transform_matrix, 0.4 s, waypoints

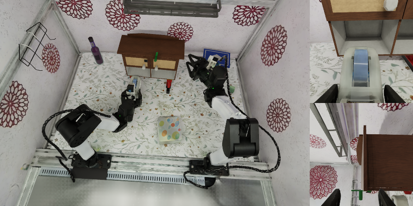R 463 -169 290, 79 61 1, 1 0 -100, 50. L 372 115 124, 98 -5 -18, -6 -100 -4, 62. Camera -122 -21 935, 46 1 -89, 5 -100 1
right matrix: 0.607 0.005 0.795 0.463 -0.795 0.003 0.607 -0.169 0.001 -1.000 0.006 0.290; gripper: 0.050
left matrix: 0.177 -0.060 0.982 0.372 -0.052 -0.997 -0.052 0.115 0.983 -0.042 -0.180 0.124; gripper: 0.062

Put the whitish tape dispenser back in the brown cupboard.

right matrix: 0.607 0.006 0.795 0.463 -0.795 0.003 0.607 -0.169 0.001 -1.000 0.006 0.290
left matrix: 0.141 -0.059 0.988 0.374 -0.016 -0.998 -0.058 0.113 0.990 -0.008 -0.141 0.139; gripper: 0.044
